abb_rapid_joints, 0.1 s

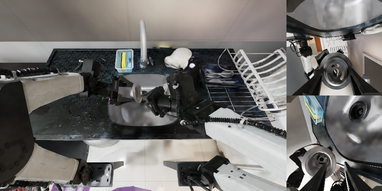R joints 30 74 34 -2 -22 82, 268 -4 114, 41 67 -62, -48 -42 -77, 42. L joints -4 100 52 -28 75 -97, 292 47 132, 0 -97 -26, 99 -4 13, 61. Camera 56 10 559, 46 -1 -89, -1 -100 1
T_ROB_R: MoveAbsJ [29.6,74.3,34.1,-1.9,-22.3,82.4], vmax, fine, tool0;
T_ROB_R: g_MoveTo 42.3;
T_ROB_L: MoveAbsJ [-3.9,99.9,52.3,-28.0,74.7,-97.4], vmax, fine, tool0;
T_ROB_L: g_MoveTo 60.7;

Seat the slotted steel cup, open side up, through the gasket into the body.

T_ROB_R: MoveAbsJ [32.5,77.4,34.3,3.0,-20.0,84.4], vmax, fine, tool0;
T_ROB_R: g_MoveTo 43.5;
T_ROB_L: g_MoveTo 56.3;
